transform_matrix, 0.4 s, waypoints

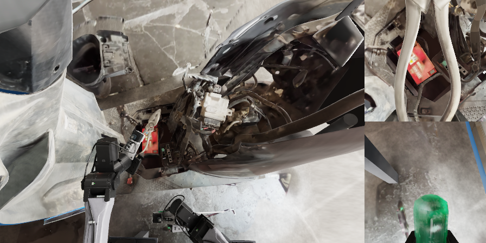R 138 65 370, 5 60 -80, 100 -1 5, 26. L 367 180 567, 52 -25 -82, -49 -87 -4, 49. Camera 216 4 1357, 33 1 -94, 3 -100 0
right matrix: -0.020 0.999 0.047 0.138 0.798 -0.012 0.602 0.065 0.602 0.050 -0.797 0.370; gripper: 0.026
left matrix: 0.701 -0.488 0.520 0.367 -0.418 -0.872 -0.255 0.180 0.578 -0.039 -0.815 0.567; gripper: 0.049

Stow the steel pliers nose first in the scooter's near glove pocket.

right matrix: 0.001 0.998 0.057 0.147 0.654 -0.044 0.755 0.074 0.756 0.036 -0.653 0.445; gripper: 0.000
left matrix: 0.586 -0.364 0.724 0.364 -0.240 -0.931 -0.273 0.164 0.774 -0.014 -0.634 0.620; gripper: 0.007
